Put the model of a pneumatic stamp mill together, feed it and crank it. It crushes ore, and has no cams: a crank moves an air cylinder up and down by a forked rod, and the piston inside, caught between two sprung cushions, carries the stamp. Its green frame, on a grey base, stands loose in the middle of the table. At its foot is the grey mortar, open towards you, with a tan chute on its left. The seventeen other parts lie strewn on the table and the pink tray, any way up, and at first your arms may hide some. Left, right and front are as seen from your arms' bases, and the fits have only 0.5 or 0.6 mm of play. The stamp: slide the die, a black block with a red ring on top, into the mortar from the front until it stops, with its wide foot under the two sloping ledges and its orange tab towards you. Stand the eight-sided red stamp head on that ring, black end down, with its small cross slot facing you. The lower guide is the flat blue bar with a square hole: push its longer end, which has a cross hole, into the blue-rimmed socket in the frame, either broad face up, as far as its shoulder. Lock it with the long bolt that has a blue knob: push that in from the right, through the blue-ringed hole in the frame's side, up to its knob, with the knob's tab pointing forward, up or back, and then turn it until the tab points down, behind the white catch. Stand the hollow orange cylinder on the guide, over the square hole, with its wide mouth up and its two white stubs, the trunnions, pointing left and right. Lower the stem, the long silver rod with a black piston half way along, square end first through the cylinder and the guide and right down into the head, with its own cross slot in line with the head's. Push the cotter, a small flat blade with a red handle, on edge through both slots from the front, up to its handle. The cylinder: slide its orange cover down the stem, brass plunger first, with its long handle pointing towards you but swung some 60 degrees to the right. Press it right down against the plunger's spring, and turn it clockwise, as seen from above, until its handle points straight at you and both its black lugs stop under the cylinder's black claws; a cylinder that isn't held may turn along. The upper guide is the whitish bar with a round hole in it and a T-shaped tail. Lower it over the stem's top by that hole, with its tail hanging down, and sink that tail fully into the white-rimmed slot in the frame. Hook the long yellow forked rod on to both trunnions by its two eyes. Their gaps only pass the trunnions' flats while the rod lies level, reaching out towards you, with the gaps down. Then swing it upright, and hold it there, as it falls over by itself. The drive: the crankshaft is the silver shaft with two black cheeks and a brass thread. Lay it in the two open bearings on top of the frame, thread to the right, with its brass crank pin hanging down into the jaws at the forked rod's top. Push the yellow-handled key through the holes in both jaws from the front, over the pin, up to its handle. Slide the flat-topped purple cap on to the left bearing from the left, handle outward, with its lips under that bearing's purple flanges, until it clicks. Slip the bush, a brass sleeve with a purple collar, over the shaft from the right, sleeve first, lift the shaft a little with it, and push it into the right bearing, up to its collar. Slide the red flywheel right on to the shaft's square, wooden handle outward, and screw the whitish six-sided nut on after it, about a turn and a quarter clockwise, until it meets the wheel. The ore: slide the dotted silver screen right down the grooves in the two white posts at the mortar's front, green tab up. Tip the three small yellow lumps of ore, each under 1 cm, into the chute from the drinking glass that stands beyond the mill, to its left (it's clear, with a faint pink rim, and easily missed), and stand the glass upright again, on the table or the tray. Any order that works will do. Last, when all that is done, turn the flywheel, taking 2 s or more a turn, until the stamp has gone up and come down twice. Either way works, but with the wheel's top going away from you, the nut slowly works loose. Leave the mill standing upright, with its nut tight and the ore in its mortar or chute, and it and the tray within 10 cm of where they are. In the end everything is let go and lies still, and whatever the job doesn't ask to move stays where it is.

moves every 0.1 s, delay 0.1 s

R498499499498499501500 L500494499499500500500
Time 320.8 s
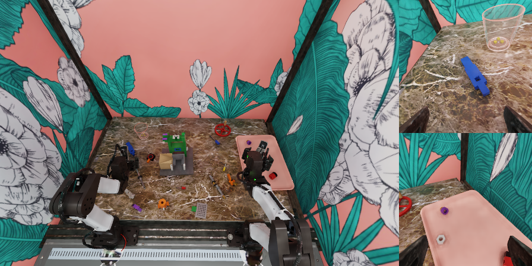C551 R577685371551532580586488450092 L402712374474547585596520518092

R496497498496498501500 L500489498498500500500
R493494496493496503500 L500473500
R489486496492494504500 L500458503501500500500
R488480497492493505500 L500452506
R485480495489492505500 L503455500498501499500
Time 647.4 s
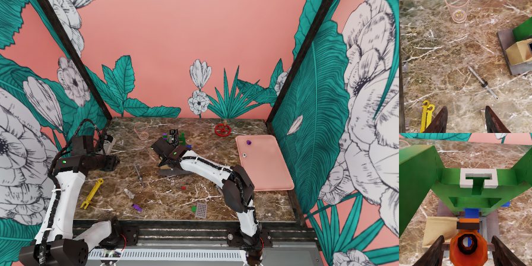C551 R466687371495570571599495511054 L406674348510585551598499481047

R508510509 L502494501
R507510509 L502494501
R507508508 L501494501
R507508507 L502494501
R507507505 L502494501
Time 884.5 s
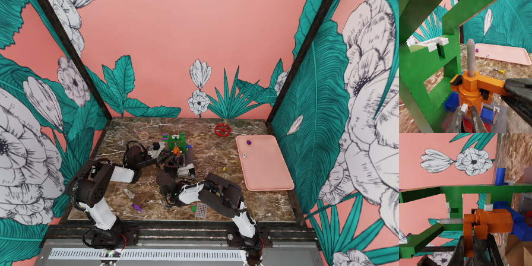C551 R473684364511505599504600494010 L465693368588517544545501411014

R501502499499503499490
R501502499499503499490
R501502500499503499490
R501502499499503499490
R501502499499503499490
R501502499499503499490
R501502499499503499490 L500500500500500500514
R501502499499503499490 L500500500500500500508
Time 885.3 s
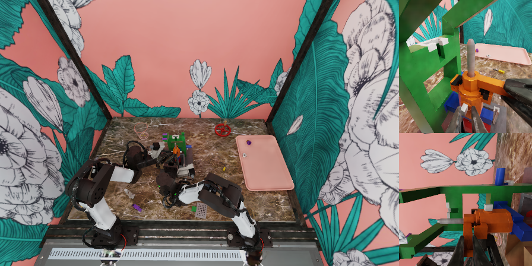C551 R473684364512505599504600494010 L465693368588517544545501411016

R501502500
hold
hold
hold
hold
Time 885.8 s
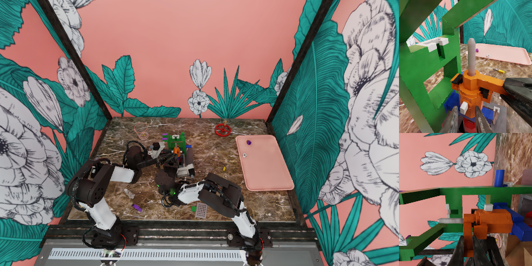C551 R474684364514506599504600494011 L465693368588517544545501411022

hold
hold
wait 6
R500501499501499499490
R500501499502498499490
R500500499502497500490
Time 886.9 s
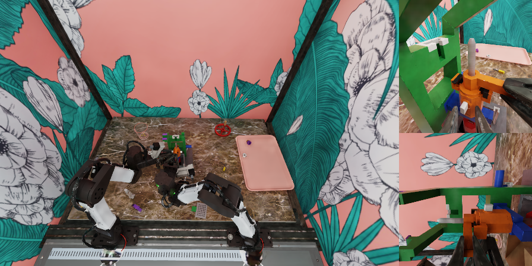C551 R474684364514505599504600494010 L465693368588517544545501411022

R500500499502497500490
R500499499501497500490
R500499499501497500490
R500499499501497500490
R499499499501497500490
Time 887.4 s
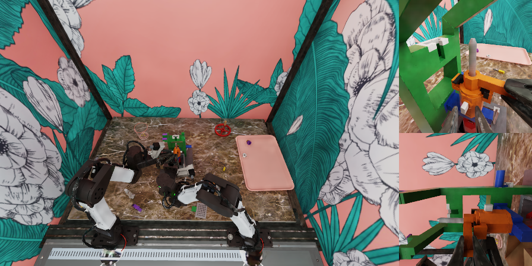C551 R474684364514504599504600496011 L465693368588517544545501411022

hold
hold
R500499500500498500515
R500500500500499500515
R500499500500499500513
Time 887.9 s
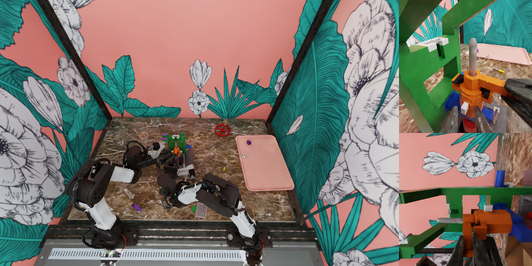C551 R474685364514504599505600495018 L465693368588517544545501411022

R499494500501499503500
R499494500501499503500
R499494500501499503500
R498494500501499503500
R499494500501499503500
R499494500501499503500
R499494501501499503500
R498494500501499503500
R498494500501499503500
R499494500501499503500
R499494501501499503500
R499494501501499503500
R498494496501499503500 L496500498
R497494491501499503500 L492499496
R497494485 L487499493
R497494482501499503500 L485498489
R496493480501499503500 L484497487
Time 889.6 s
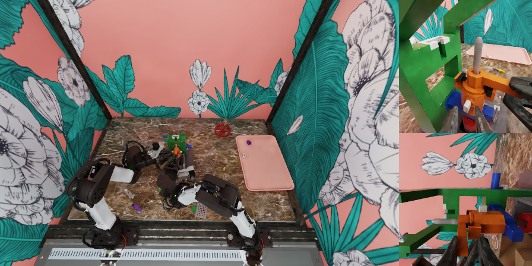C551 R474686362515504599507600495025 L464693368588517545545501411022

R496491485501499504500 L489495488
R497491486501499504500 L491496489
R497491486501498504500 L492498489
R496490486501498504500 L491499489
R496490484501498504500 L490499489
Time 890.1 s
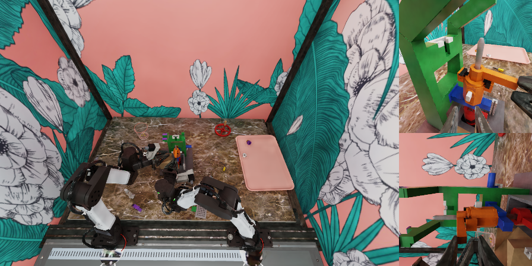C551 R474687359516504599508600494025 L460692366588516545545502411022

R496490484501498504500 L491500490
R496489486502498505500 L492500490
R497485492502498507500 L495501491
R499484496502499508500 L496501491
R498484497502498507500 L497501492
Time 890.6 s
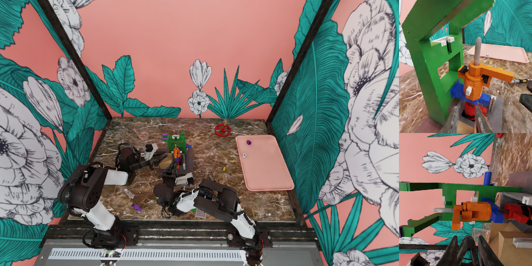C551 R473688355515505599511599494025 L458692365588516545545502411022

R498484497502498508500 L497501493
R498483497503498508500 L497500493
R498483497503498508500 L497500493
R497483497503498508500 L497500494
R497484497502498508500 L497501494
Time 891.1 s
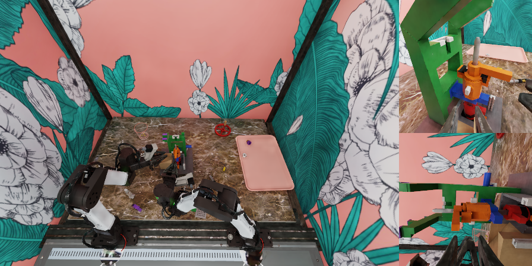C551 R473688354515505599511599494025 L458692365588516545545502411022

R497484497502498508500 L497501494
R497485497502498507500 L497501494
R497484497502498508500 L497501494
R497483497502498508500 L497501494
R497483497502498508500 L498500494
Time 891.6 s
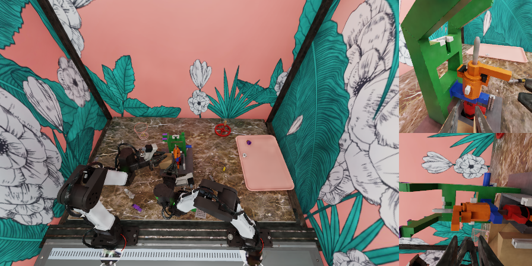C551 R473689354515505599511599493025 L457692364588516545545502411022

R497483497503498508500 L499500496
R497482497503498508500 L500500498
R497482497503498508500
R497484497502498508500
R497484497502498508500
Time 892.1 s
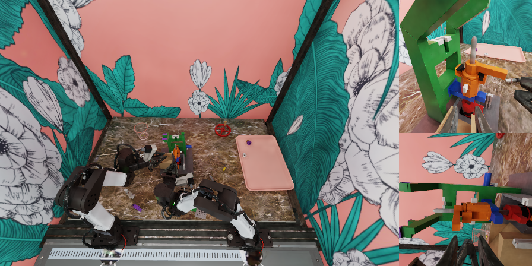C551 R473688354515505599511599494025 L457692363588516544544501410022

R497485497502498508500
R497484497502498508500
R497483497502498508500
R497483497502498508500
R497483497503498508500
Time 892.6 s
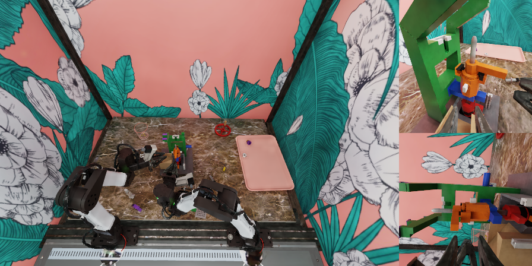C551 R473689354515505599512599493025 L457692363588517544544501410022

R497482497503498509500
R497482497503498509500
R497483497502498508500
R497484497502498508500
R497484497502498508500
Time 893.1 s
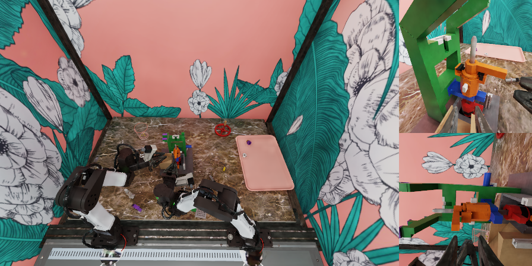C551 R473689354515505599511599493025 L457692363588517544544501410022

R497483497503498508500
R497483497503498508500
R497483497503498508500
R497484497502498508500
R497485497502498507500
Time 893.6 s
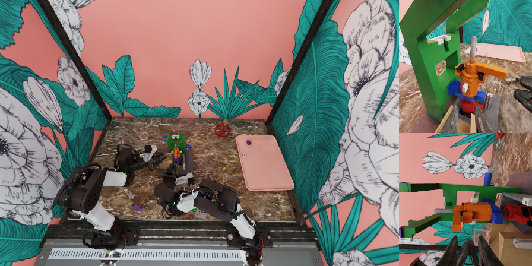C551 R473688354515505599511599494025 L457692363588517544544501410022

R497485497502498507500
R497484497502498508500
R497484497502498508500
R497484497502498508500
R497484497502498508500
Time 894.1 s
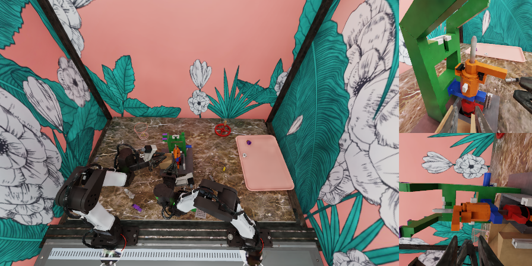C551 R473689354515505599511599493025 L457692363588517544544501410022

R497483497502498508500
R497483497503498508500
R497482497503498508500
R497482497503498508500
R497484497502498508500
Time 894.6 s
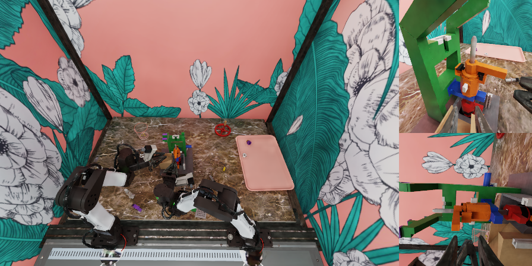C551 R473688354515505599511599494025 L457692363588517544544501410022

R497484497502498508500
R497485497502498508500
R497484497502498508500
R497483497502498508500
R497483497502498508500
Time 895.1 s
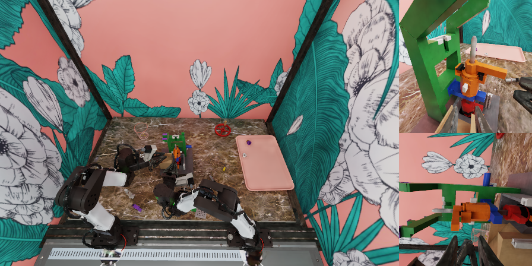C551 R473689354515505599511599493025 L457692363588517544544501410022

R497483497503498508500
R497482497503498508500
R497482497503498509500
R497484497502498508500
R497484497502498508500
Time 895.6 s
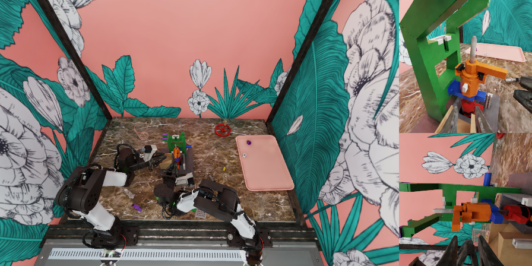C551 R473688354515505599511599494025 L457692363588517544544501410022

R497484497502498508500
R497483497502498508500
R497483497503498508500
R497483497503498508500
R497483497503498508500
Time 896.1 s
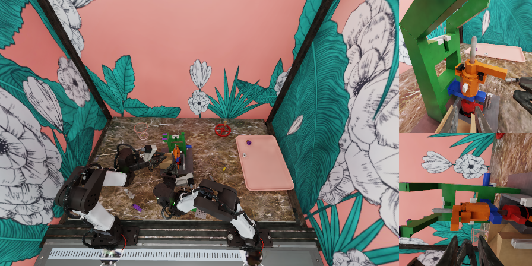C551 R473689354515505599511599493025 L457692363588517544544501410022

R497484497502498508500
R497485497502498508500
R497485497502498508500
R497484497502498508500
R497484497502498508500
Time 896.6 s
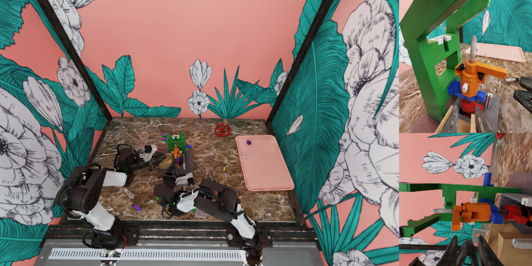C551 R473688354515505599511599494025 L457692363588517544544501410022

R500484499501497504500 L498500501498499500508
R504484501500495501500 L495501502495497500508
R516482499497492497500 L490501499490493499505
R526477498495489495500 L487502496485490499500
R533473498493487493500 L484504493479486498500
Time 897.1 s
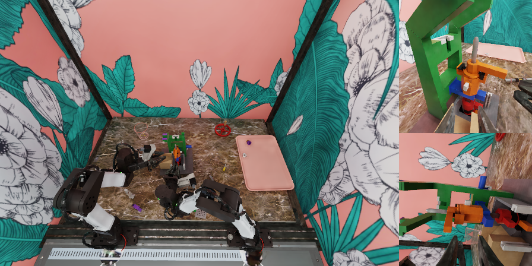C551 R476690353512507599521597490025 L455691363587518545546498411029

R534476500492486491500 L482506492475484497500
R534483499490484488500 L480510492472483497500
R533489498489483485500 L479513492471483497500
R533490496488482484500 L479512494471482497500
R532490496488482484500 L480509494471482497500
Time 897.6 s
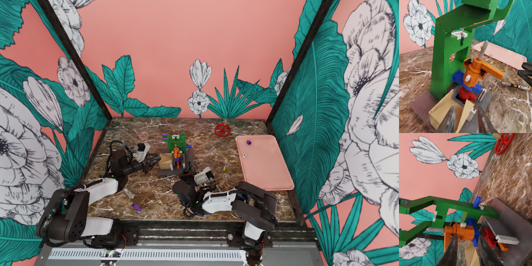C551 R493686353502519598541589482025 L450687359580526554559478423029

R532491495488481484500 L480510493470482497500
R532493494488481483500 L479510492470482497500
R531494493488481483500 L478508493471482497500
R530493492489481483500 L479506492472482497500
R525483494491481486500 L480505492474483497500
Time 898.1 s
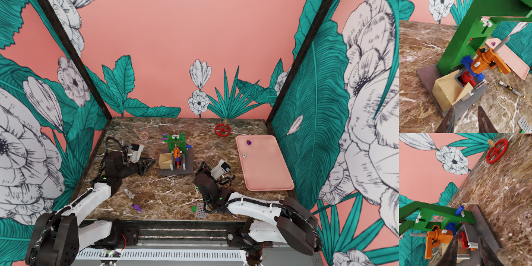C551 R507684353493533594562576478025 L444688356572539557570456443029

R521473496494481489500 L481505492474484497500
R512471497496484493500 L485504494479487498500
R513469497497483492500 L484503493479487498500
R518471496496482491500 L483502491478486498500
R528473495495482488500 L481501490476484498500
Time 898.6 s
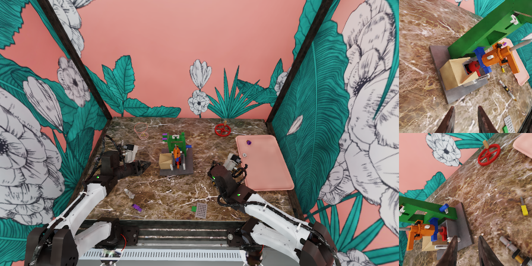C551 R521682353488549587580557479025 L438689353564554555575441471029

R529472493495480487500 L481500489475484498500
R526473492495478486500 L481504487473484498500
R525475491495477486500 L480507485472484498500
R523478492494476485500 L480509483471483497500
R522479494494475485500 L481510482470483497500
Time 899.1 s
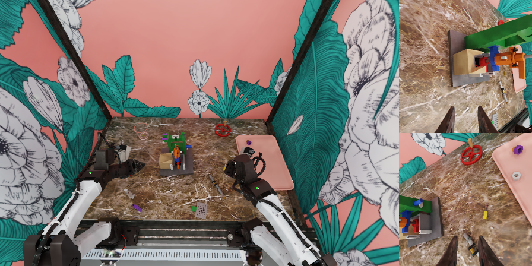C551 R538681352490565575592534483025 L431688350557566550575434502029

R522478496495475485500 L481510482470483497500
R524476496496475485500 L481508482470484498500
R523476496497476485500 L481508481470484498500
R522477496498476486500 L481508480470484498500
R518477497501478488500 L482508478470484498500
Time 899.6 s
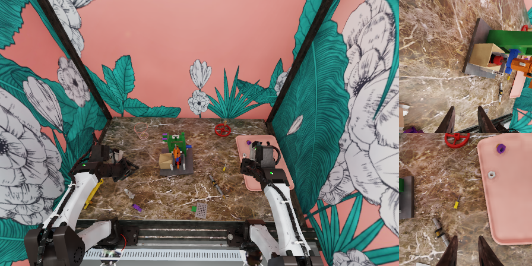C551 R553681349492580559599511498025 L423690346551577537569437536029

R516478498502480489500 L482507478470484498500
R511479500503483491500 L483506477470484498500
R509478502504486493500 L483505477470484498500
R506478504506489495500 L483505476469484498500
R504478505507492496500 L483504475469484497500
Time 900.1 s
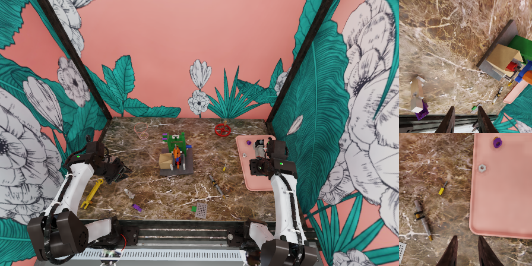C551 R562681346494587549599498515025 L416692342548584523557450565029

R500478506509495498500 L483503474469485497500
R498477508510497499500 L484502473469485497500
R498478509511498500500 L486500472469485497500
R498479510511499500500 L486500472469485497500
R498479511511499501500 L488499473470486497500
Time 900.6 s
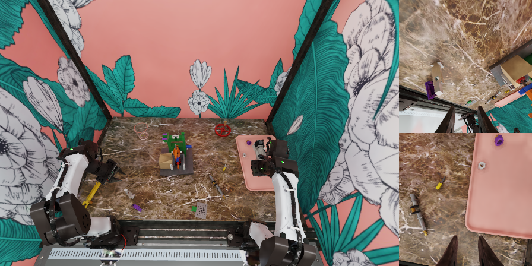C551 R563682345494588547598496520025 L408693338549587508541469586029

R498479511511500501500 L489499473471487497500
R498479511512500501500 L493501475473489497500
R497479511512500501500 L496503476475490497500
R498479511512500501500 L502506478480494498500
R498479511512500501500 L505507481484496498500
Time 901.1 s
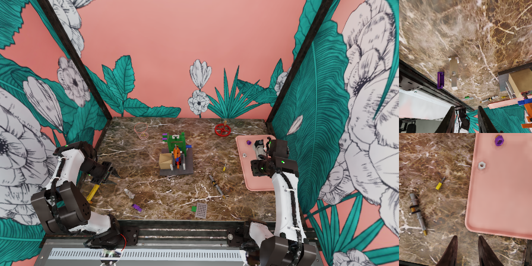C551 R563682345494588547598495520025 L403695334550586498528486595029

R498479511512500501500 L507508482487498498500
R497478511512500501500 L508510483488498498500
R497478511512500501500 L508510485489498499500
R497480510511500501500 L508510487490499499500
R497482509510500501500 L508509488491499499500
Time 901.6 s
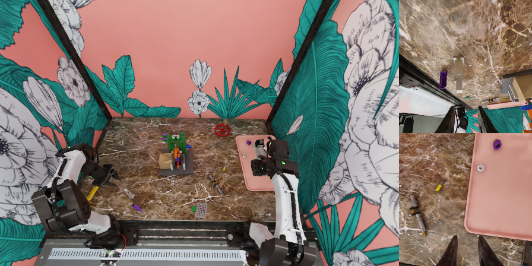C551 R563680346495587550598494520025 L404699332551586494525492596029

R498483508509500502500 L506506488492499499500
R498483508509500502500 L505504489492499499500
R497484508508500502500 L505501489492499499500
R497484508508500502500 L505500488492499499500
R497484508508500502500 L505500488492499499500
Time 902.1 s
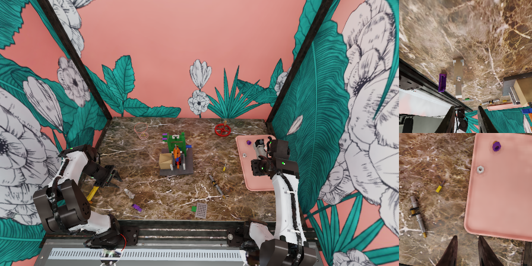C551 R563680346495586551598494520025 L405700332551586494525492597029

R497484508508500501500 L505500487492499499500
R497484508508500501500 L505500487491500499500
R497484508508500502500 L505500487491500499500
R498484508508500502500 L505500487491500499500
R498484508508500501500 L504500487491499499500
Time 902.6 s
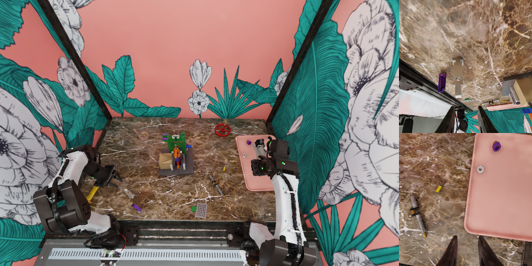C551 R563680346495586551598494520025 L405700332551586494525492596029

R497484508508500501500 L504500487491499499500
R497484508508500502500 L504500487491499499500
R498484508508500502500 L504500487491500499500
R498484508508500501500 L504500487491500499500
R497484508508500501500 L504500487492500498500
R497484508508500502500 L504500487492500498500
R498484508508500502500 L504500488492500498500
R498484508508500502500 L504500488492500498500
R497484508508500501500 L504500488492500498500
R497484508508500502500 L504500487492500498500
R497484508508500502500 L504500488492500498500
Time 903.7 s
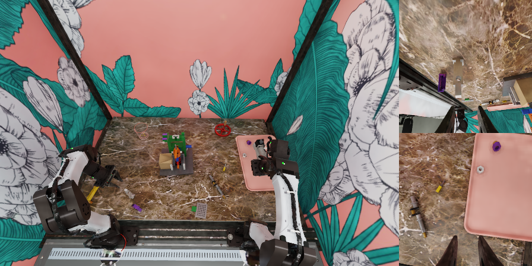C551 R563680346495586551598494520025 L405700332551586494525492597029

R498484508508500501500 L504500489492500499500
R497484508508500501500 L503501490493500499500
R497484508508500501500 L503501490493500499500
R498484508508500502500 L502501490493500499500
R498484508508500502500 L502501490493500499500
R498484508508500501500 L502501490493500499500
R497484508508500502500 L503501491494500499500
R497484508508500502500 L503501491494500499500
R497484508508500502500 L502501492494500499500
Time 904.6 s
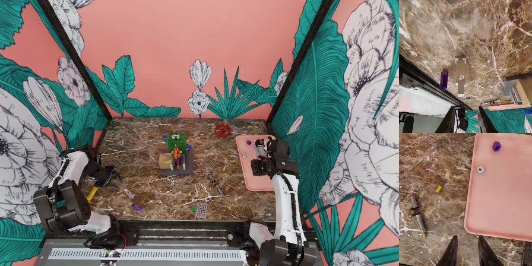C551 R563680346495586551598494520025 L405700331551586492525494597029

R497484508508500501500 L502501493495500499500
R497484508508500501500 L502501493495500499500
R498485508508500501500 L502501494495500499500
R499486507507500501500 L502501494495500499500
R498486507507500502500 L502501494495500499500
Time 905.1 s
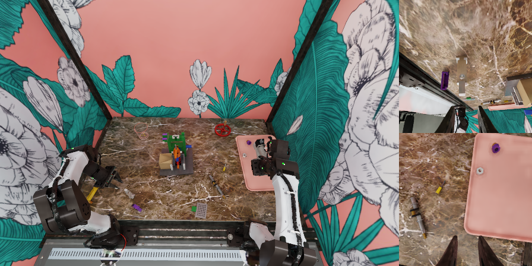C551 R563679346495586552598494520025 L405700330551585491525495597029

R497487506507500502500 L502501494495500499500
R498487506507500501500 L502501494495500499500
R498487506506500501500 L501501495496500499500
R498488506506500501500 L501500497
R498488506506500501500
